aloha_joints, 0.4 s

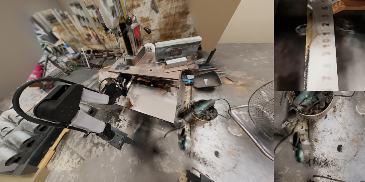R joints -13 78 99 -85 -5 -12, 277 -357 300, 46 -1 -89, 1 -100 1, 92. L joints 15 90 23 34 14 7, 372 370 51, 86 -1 -52, -1 -100 1, 25. Camera 53 3 549, 49 41 -77, 42 -88 -21
[0.260, 1.574, 0.409, 0.598, 0.246, 0.129, 0.28, -0.227, 1.365, 1.733, -1.479, -0.086, -0.211, 1.00]

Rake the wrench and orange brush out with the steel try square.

[0.244, 1.563, 0.455, 0.617, 0.222, 0.104, 0.00, -0.227, 1.365, 1.733, -1.479, -0.086, -0.211, 1.00]
